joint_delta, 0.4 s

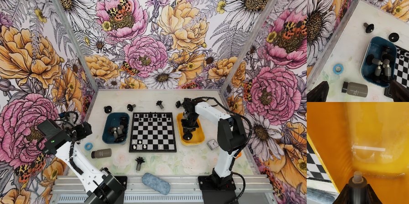R joints 20 109 82 -72 -11 16, 286 -166 77, -20 13 -97, 3 -99 -13, 26. L joints 51 56 64 -64 29 16, 207 435 255, 69 9 -72, 35 -91 22, 92. Camera -129 61 887, 64 -1 -77, 0 -100 1

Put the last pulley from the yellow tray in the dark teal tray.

R499481517480499495474
